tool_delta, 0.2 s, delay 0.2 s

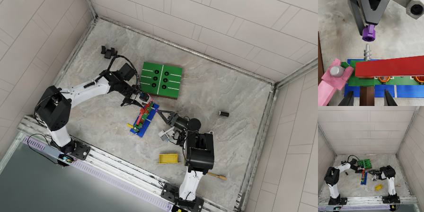R 10 927 216, -87 3 50, 16 96 22, 31. L -78 923 261, 63 71 -33, -46 0 -89, 34. Camera 1012, 0 97 26, 100 0 0

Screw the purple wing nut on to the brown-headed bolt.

R500500500500500500469 L500499500500500500466
